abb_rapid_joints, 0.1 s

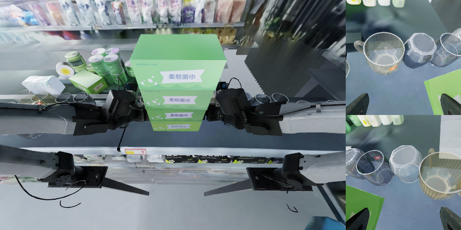R joints 55 78 37 1 26 34, 268 -147 131, 76 30 -58, 24 -95 -19, 91. L joints -56 78 38 0 -27 -35, 265 143 132, 75 -31 -58, -24 -95 19, 90. Camera -76 -3 545, 59 3 -81, 1 -100 -3
T_ROB_R: MoveAbsJ [55.0,77.9,37.1,0.6,26.4,34.4], vmax, fine, tool0;
T_ROB_R: g_MoveTo 90.7;
T_ROB_L: MoveAbsJ [-56.1,78.0,37.8,-0.5,-27.2,-35.0], vmax, fine, tool0;
T_ROB_L: g_MoveTo 90.1;

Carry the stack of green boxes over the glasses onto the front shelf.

T_ROB_R: MoveAbsJ [58.8,80.4,34.2,12.8,19.6,37.5], vmax, fine, tool0;
T_ROB_R: g_MoveTo 92.2;
T_ROB_L: MoveAbsJ [-59.7,80.2,35.2,11.6,-21.4,-38.8], vmax, fine, tool0;
T_ROB_L: g_MoveTo 92.2;
